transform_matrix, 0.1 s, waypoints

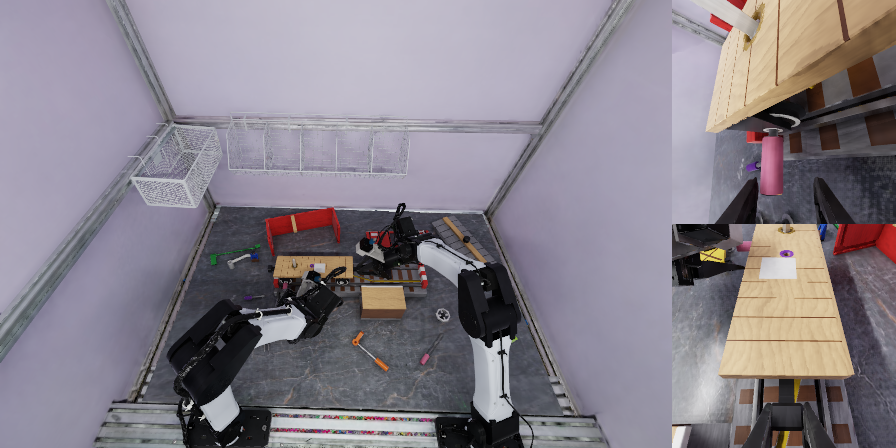R 414 -23 84, -4 83 -56, 100 0 -7, 20. L 329 209 58, 68 53 -51, -4 -67 -74, 37. Camera -51 50 859, 64 1 -77, 3 -100 1
right matrix: 0.057 0.998 -0.042 0.414 0.559 0.003 0.829 -0.023 0.827 -0.071 -0.557 0.084; gripper: 0.020
left matrix: 0.735 -0.039 0.677 0.329 -0.522 -0.670 0.527 0.209 0.433 -0.741 -0.513 0.058; gripper: 0.037

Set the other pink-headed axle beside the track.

right matrix: 0.282 0.959 -0.035 0.420 0.665 -0.169 0.728 -0.044 0.692 -0.228 -0.685 0.130; gripper: 0.000
left matrix: 0.712 0.003 0.702 0.308 -0.508 -0.688 0.518 0.177 0.484 -0.726 -0.489 0.089; gripper: 0.038
